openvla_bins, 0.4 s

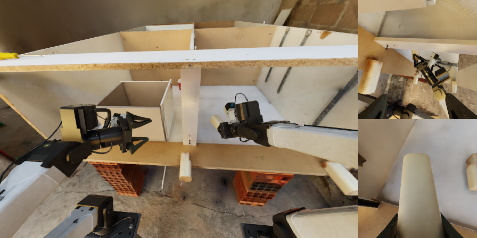R 217 47 603, -16 4 99, 98 -11 16, 47. L -114 40 442, 80 -12 59, 22 -85 -48, 80. Camera 565, -4 -78 -63

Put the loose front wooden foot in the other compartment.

149 116 200 137 135 127 4 128 128 128 128 128 128 222
